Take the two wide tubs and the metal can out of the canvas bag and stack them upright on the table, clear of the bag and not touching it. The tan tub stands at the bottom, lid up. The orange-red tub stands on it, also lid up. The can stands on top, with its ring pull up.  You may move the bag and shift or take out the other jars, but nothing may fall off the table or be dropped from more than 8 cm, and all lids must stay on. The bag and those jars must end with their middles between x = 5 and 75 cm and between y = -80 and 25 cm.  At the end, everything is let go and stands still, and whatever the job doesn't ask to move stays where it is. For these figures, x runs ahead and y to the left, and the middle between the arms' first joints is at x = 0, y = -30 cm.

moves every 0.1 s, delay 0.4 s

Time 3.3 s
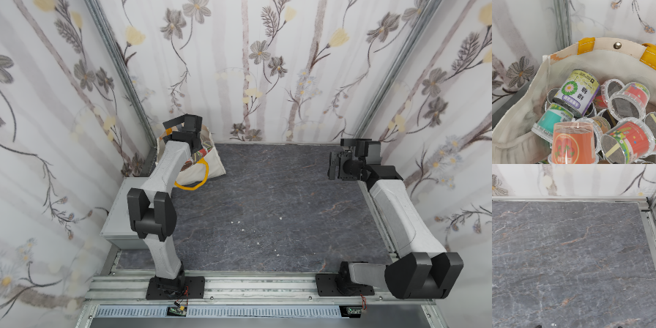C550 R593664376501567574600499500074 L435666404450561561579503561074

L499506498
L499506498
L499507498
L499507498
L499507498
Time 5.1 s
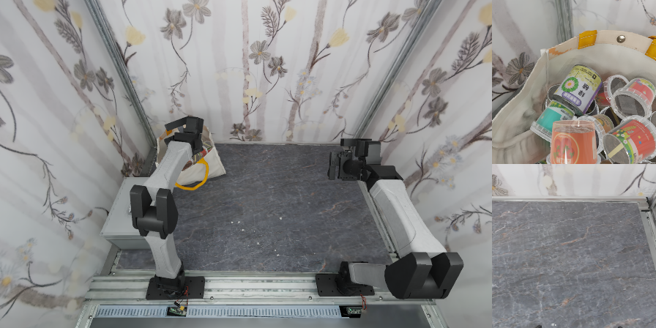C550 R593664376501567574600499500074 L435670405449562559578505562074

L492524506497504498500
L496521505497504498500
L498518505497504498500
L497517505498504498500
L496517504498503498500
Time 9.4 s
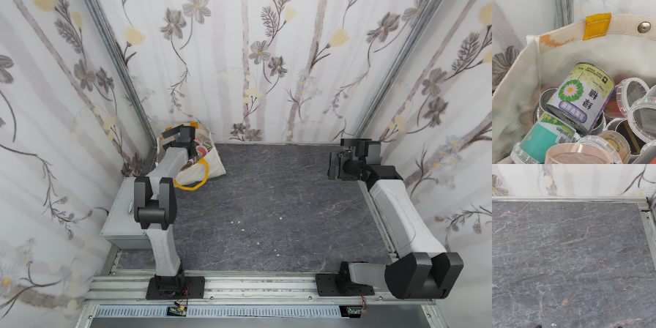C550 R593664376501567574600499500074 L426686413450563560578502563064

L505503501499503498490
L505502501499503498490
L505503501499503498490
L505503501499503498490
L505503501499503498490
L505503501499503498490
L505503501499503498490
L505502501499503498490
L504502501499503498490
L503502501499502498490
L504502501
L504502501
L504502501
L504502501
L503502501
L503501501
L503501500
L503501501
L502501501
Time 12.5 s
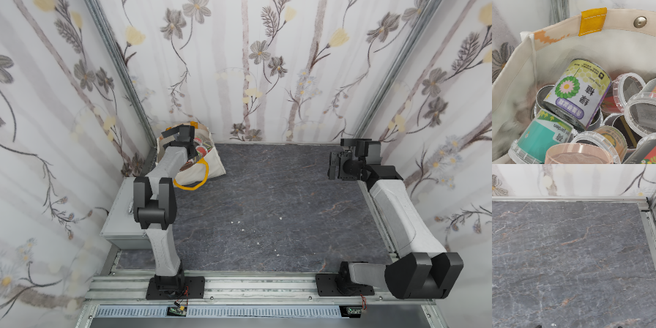C550 R593664376501567574600499500074 L428685412454566559580502560064

L516431501514500498490
L518430498514500498490
L522433493511500497490
L530425495512501496490
L539430496513502494490
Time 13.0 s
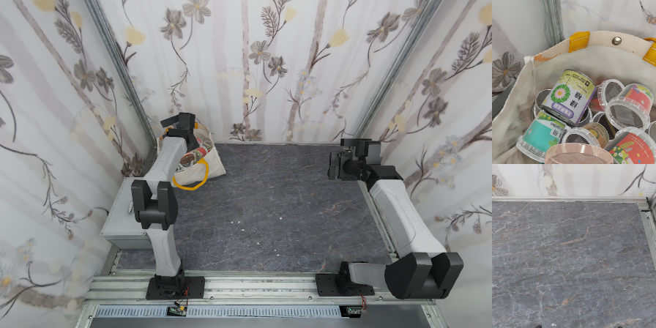C550 R593664376501567574600499500074 L434668413458566562582498557064

L543444493511502493490
L542463489508502492490
L541471487508502491490
L538474485508501491490
L536479484506501491490
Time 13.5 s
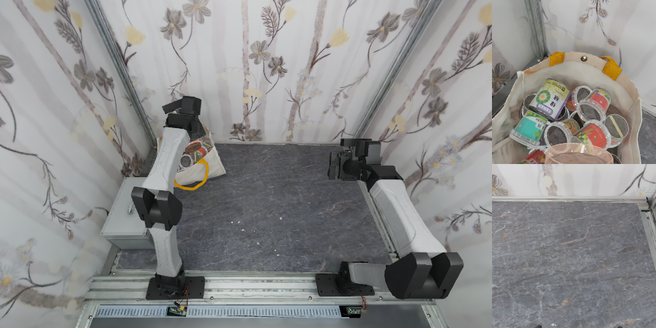C550 R593664376501567574600499500074 L447648408465565568585490552064

L536483483505501492490
L536487483504501492490
L523485486504500494490
L519496488501500495490
L518506490499500497490
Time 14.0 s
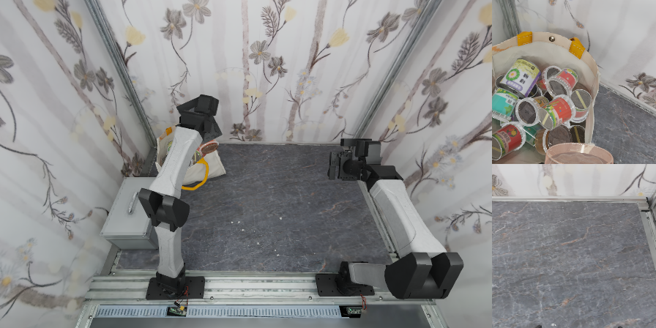C550 R593664376501567574600499500074 L465648404477568569586482547064

L523517490496500497490
L519511492498500498490
L518516493496500498490
L517524493494500499490
L519530493493501499490
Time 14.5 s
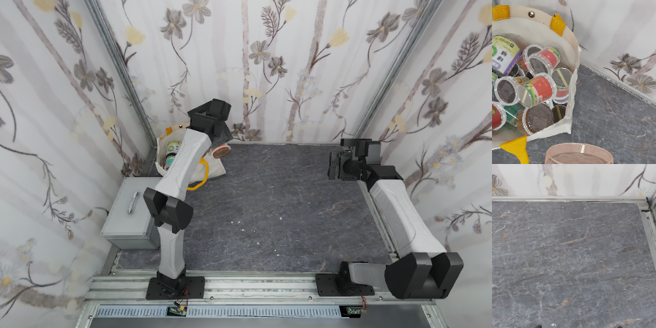C550 R593664376501567574600499500074 L476652400483573567587479544064

L521534492491502500490
L521534492491502500490
L520532493492501500490
L520534492491501500490
L520535492491501500490
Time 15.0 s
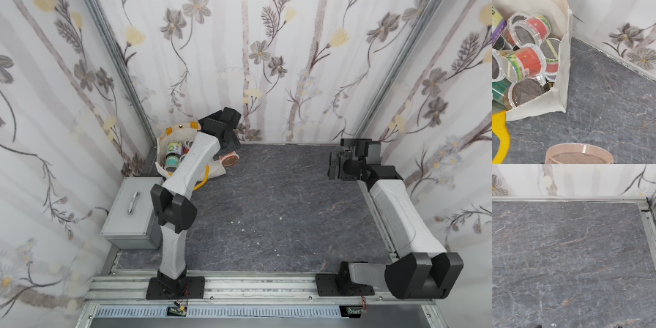C550 R593664376501567574600499500074 L484663397488580559588482543064

L520536491490501501490
L513524492494500501490
L514524493494500501490
L515524494494500501490
L518532494492500501490
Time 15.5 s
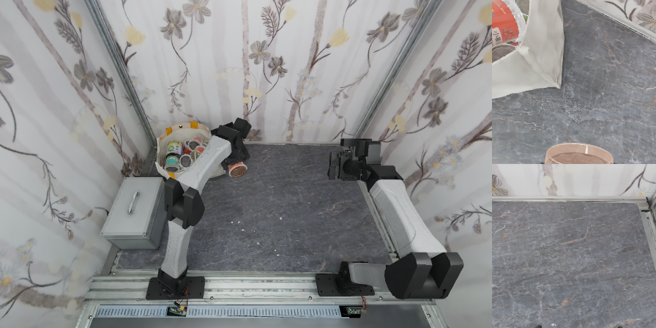C550 R593664376501567574600499500074 L492679394490588547590488542064

L515525495494500501490
L514521498496500501490
L513518500498499500490
L513521501498499500490
L512517501499499500490
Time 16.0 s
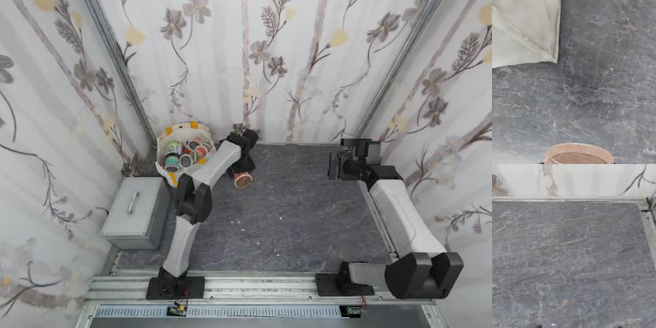C550 R593664376501567574600499500074 L498695390489594533591496542064

L510515503501500500490
L508511504502500500490
L505511502
L502514499500499503490
L501514498500499503490
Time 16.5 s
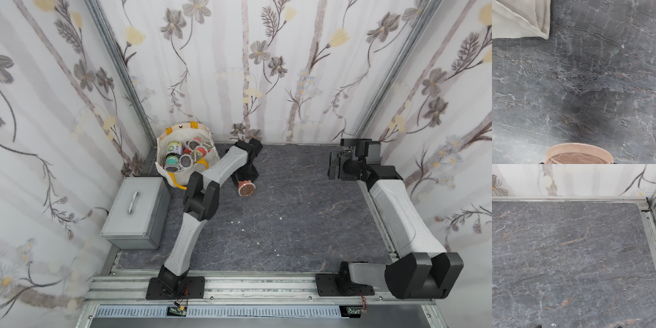C550 R593664376501567574600499500074 L502705389489596525591500542064

L501511499
L501508500501500502490
L501506501
L500508501
L500508500
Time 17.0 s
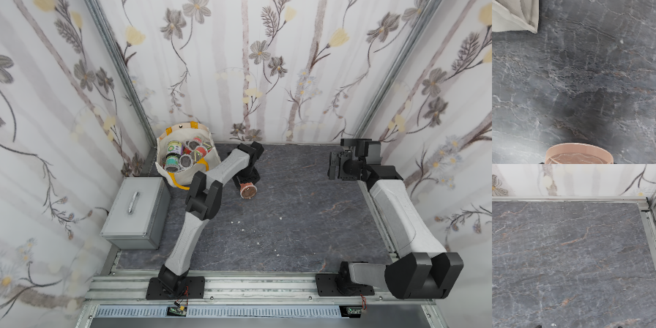C550 R593664376501567574600499500074 L503710389489596524591500542064

L499505499
hold
hold
hold
L499497500
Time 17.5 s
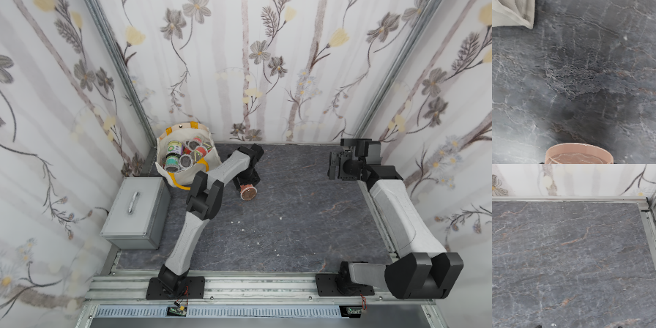C550 R593664376501567574600499500074 L503713389489596524591500542064

L499493500
L499493500501500502514
L500493501501500502511
L500493502502499502509
L501492504
L501492505
L500492506
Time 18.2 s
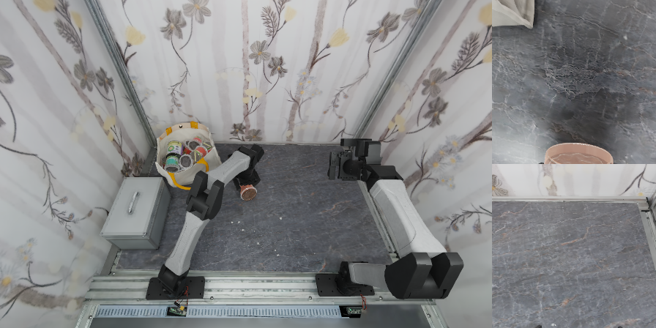C550 R593664376501567574600499500074 L503713388488596523591501542076

L500492506
L501480506505500500500
L501468506507499499500
L501454505509501497500
L501440506511502496500
L493421509515504494500
L495429511515503494500
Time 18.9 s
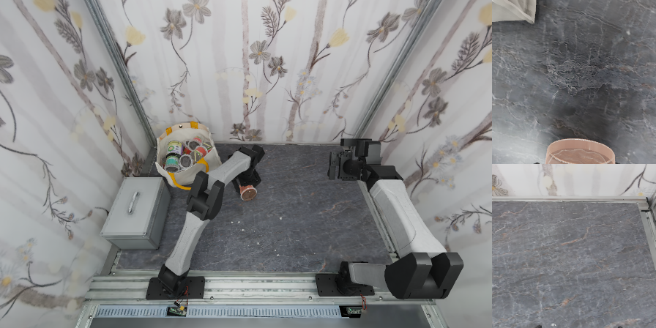C550 R593664376501567574600499500074 L503713387487597522591502542074

L488423513516504493500
L477424516516507494500
L467420520518510494500
L472433518515508495500
L471431516517511497500
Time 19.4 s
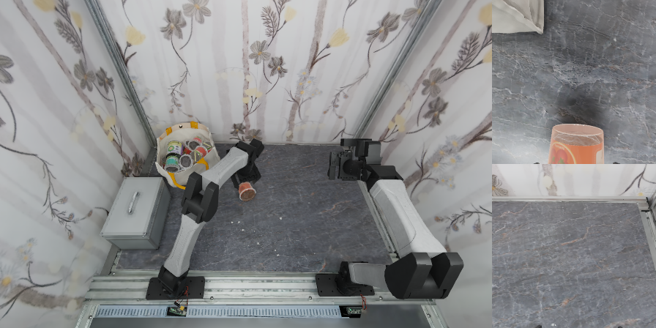C550 R593664376501567574600499500074 L503699387492595530592495539074

L470430516517513498500
L466421517520516499500
L472430515518512499500
L469425513519512500500
L467429514519513502500
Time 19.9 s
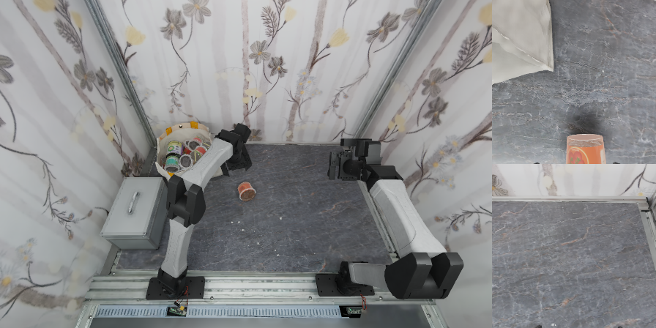C550 R593664376501567574600499500074 L492682392500591541595488528074

L462429514520516503500
L455437515518515505500
L454445515517515506500
L461454513515514506500
L461464511512515506500
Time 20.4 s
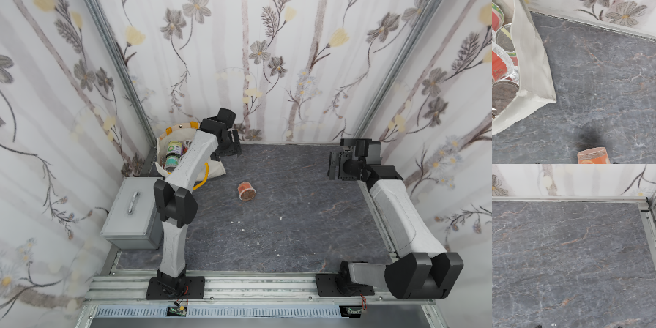C550 R593664376501567574600499500074 L481665400507583555598484511074

L460467513512515506500
L458472515512515507500
L458485514509516507500
L460496512506517508500
L464502511503516507500
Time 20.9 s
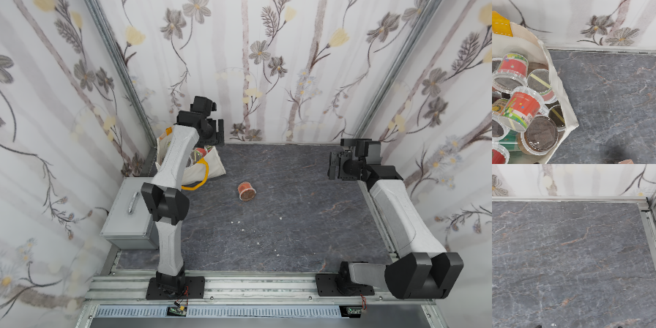C550 R593664376501567574600499500074 L464656406512577562599489495074

L469514510500515506500
L475519509499514505500
L480517505499513504500
L484512503499510504500
L488513504499508503500
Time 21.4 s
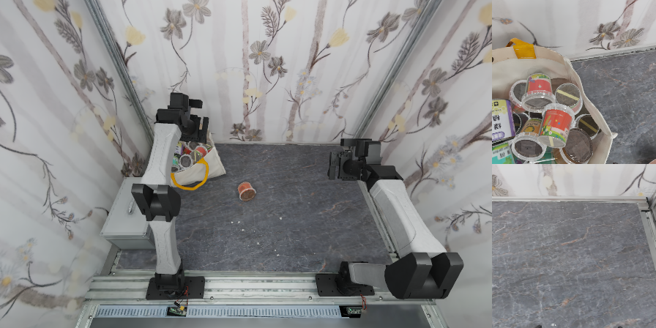C550 R593664376501567574600499500074 L449658411517576562597496478074

L489514504498506502500
L490512504498505502500
L490510503499503502500
L490506503500502502500
L491501502
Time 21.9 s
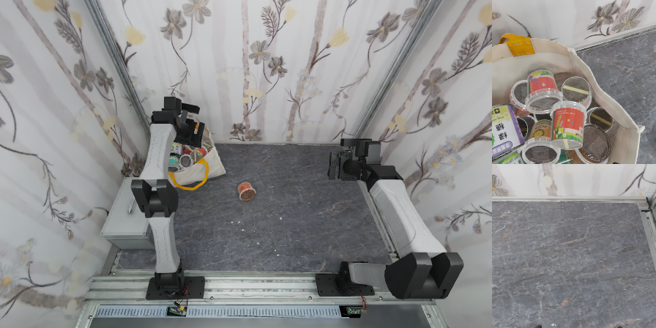C550 R593664376501567574600499500074 L445664413523579557594497466074

L492502504
L492505506500501502500
L493506506
L493504506
L493495504
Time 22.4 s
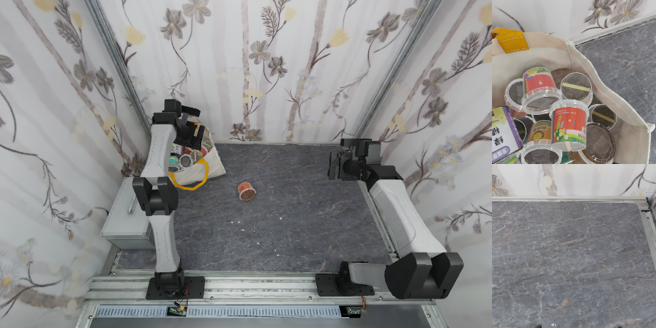C550 R593664376501567574600499500074 L444667414524579556593497463074

L493487503504500502500
L493485502505500501500
L493485502504499501500
L493486502504499501500
L493486502504499502500
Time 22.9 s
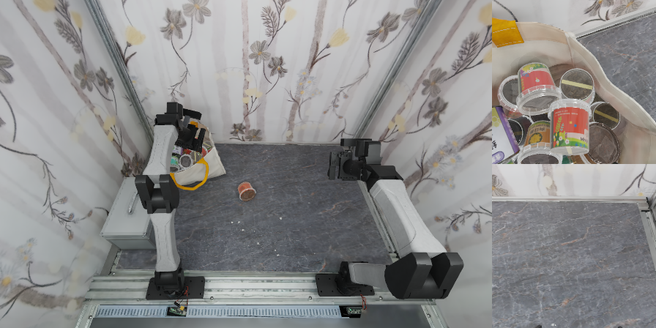C550 R593663376501567574600499500074 L444673415525582552593496462074

L493486502504499502500
L493486502504499502500
L493485502504499502500
L493486502504499502500
L493486502504499502500
L493487501504499502500
L493488501503499502500
L493488501503499502500
L493487501504499502500
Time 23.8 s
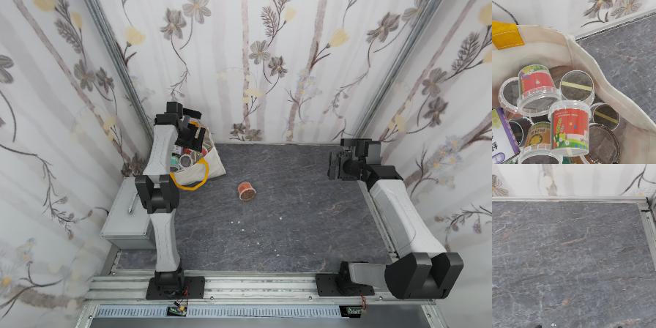C550 R593663376501567574600499500074 L444672415525581553592496462074

L493488501503499502500
L493488501503499502500
L493488501503499502500
L493489501503499502500
L493489501503499502500
L493489501503499501500
L493489501503499502500
L493489501503499502500
L493489501503499502500
L493491503503499502500
L493494506503499503500
L494505509501499503500
L496517511499499504500
L498528513497499504500
L498532513496499505500
L498526510496499504500
L501520509498500504500
L502513509500500504500
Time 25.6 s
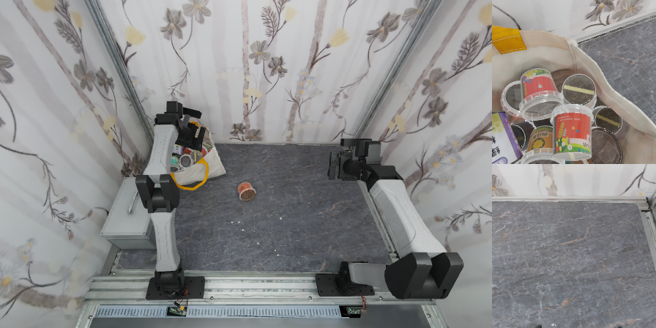C550 R593663376501567574600499500074 L443675418524581553593497462074

L503509509500501504500
L503511507499501503500
L502512506499500503500
L501511504499500503500
L501509504499500503500
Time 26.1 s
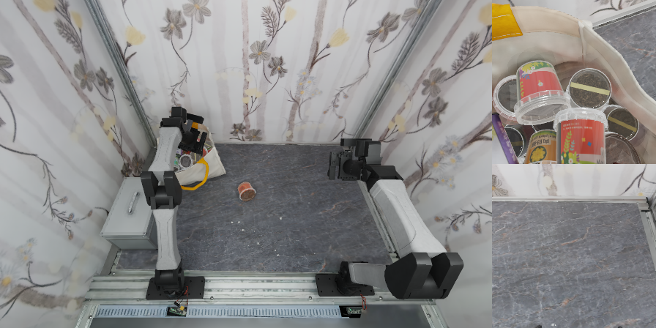C550 R593663376501567574600499500074 L443683421522584550593498463074

L502510504499500503500
L503510503
L503507501499501502500
L502504500
L502505499
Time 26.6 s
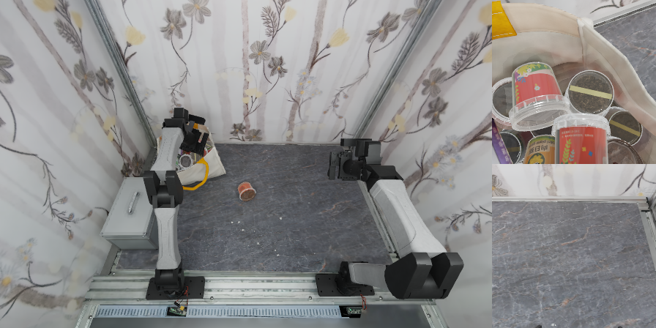C550 R593663376501567574600499500074 L443687422521585548593498463074

L501505499
L501505499
L501505499
L501505499
L501505499
L501505499
L501505499
L501504499
L500504499
L500504499
L499504499
